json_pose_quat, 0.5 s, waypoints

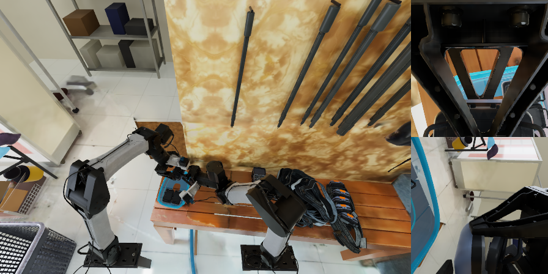R 294 53 137, 33 92 -23, 6 22 97, 45. L 300 75 138, -16 -45 -88, -94 33 0, 62. Camera -77 -63 846, 64 1 -77, 1 -100 0
{"right": {"position": [0.294, 0.053, 0.137], "rotation": [0.110, 0.126, 0.773, 0.612], "gripper": 0.045}, "left": {"position": [0.300, 0.075, 0.138], "rotation": [0.205, 0.560, -0.790, 0.142], "gripper": 0.062}}

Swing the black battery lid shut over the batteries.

{"right": {"position": [0.296, 0.055, 0.136], "rotation": [0.105, 0.136, 0.775, 0.608], "gripper": 0.019}, "left": {"position": [0.300, 0.072, 0.140], "rotation": [0.209, 0.555, -0.792, 0.146], "gripper": 0.059}}
